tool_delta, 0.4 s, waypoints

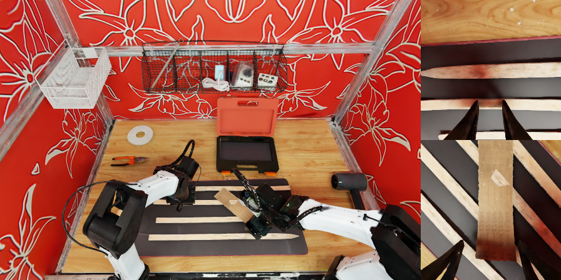R 154 839 328, -27 93 25, 70 1 72, 84. L -113 855 417, 0 98 20, 100 1 -1, 37. Camera 875, -1 76 65, 100 1 0

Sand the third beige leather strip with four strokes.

R497507504500498501495 L493498509501499501501
